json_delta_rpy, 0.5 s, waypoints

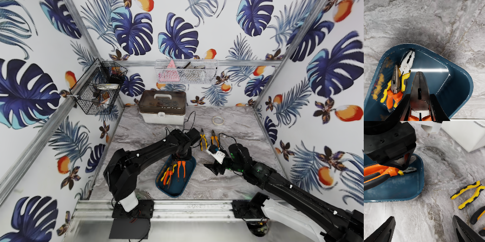R 210 -85 146, 42 67 -61, 86 -52 2, 76. L 235 61 104, 11 1 -99, 0 -100 -1, 23. Camera -53 60 802, 62 0 -78, 0 -100 0

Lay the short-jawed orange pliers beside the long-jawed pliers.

{"right": {"position": {"x": -6.4, "y": 1.3, "z": -4.2}, "rotation": {"roll": -0.1, "pitch": 1.2, "yaw": 1.6}}, "left": {"position": {"x": 36.9, "y": 6.2, "z": 10.5}, "rotation": {"roll": 0.0, "pitch": -0.5, "yaw": 44.7}, "grip": 0.00}}
